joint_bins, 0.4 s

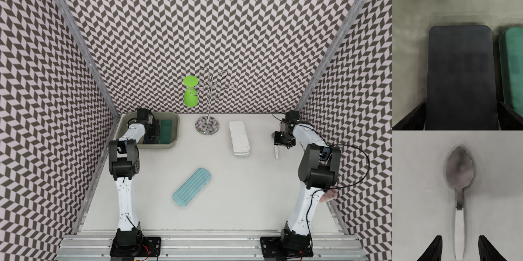R joints -11 123 98 -47 0 0, 480 -396 58, 31 -7 -95, -19 -98 1, 43. L joints 3 138 110 -28 1 3, 595 331 23, 56 -1 -83, 0 -100 1, 81. Camera -117 57 897, 63 0 -77, 0 -100 0

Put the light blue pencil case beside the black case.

128 128 128 128 128 128 116 128 127 128 128 128 128 240
